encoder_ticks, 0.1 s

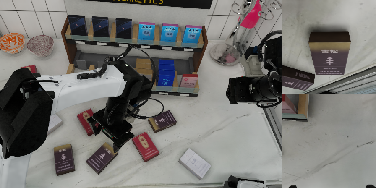R joints -8 63 65 -62 -3 -7, 263 -334 221, 50 -2 -86, -2 -100 1, 68. L joints -52 115 92 -86 2 -8, 183 61 95, -25 24 -94, -69 -72 0, 83. Camera -120 3 742, 59 -7 -80, -5 -100 5
1954,2760,2791,1341,2012,1972,68,1460,3361,3095,1075,2072,1958,83

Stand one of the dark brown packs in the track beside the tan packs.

1954,2760,2791,1341,2012,1972,68,1459,3375,3057,1158,2072,1952,84
